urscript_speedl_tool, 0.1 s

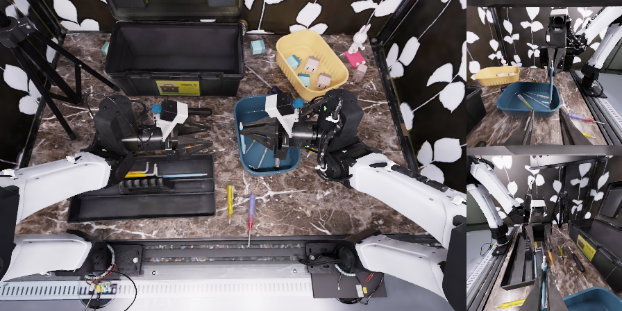R 44 487 256, -99 12 11, 12 6 99, 7. L -45 519 258, 99 11 12, 13 -7 -99, 38. Camera 700, 3 93 38, 100 -3 0

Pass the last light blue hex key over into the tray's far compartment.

speedl(in_tool([0.018, 0.008, 0.036, 0.11, 0.06, 0.02]), a=5) # right
rq_move(255) # right
speedl(in_tool([0.013, -0.005, 0.020, -0.09, 0.08, 0.00]), a=5) # left
rq_move(149) # left
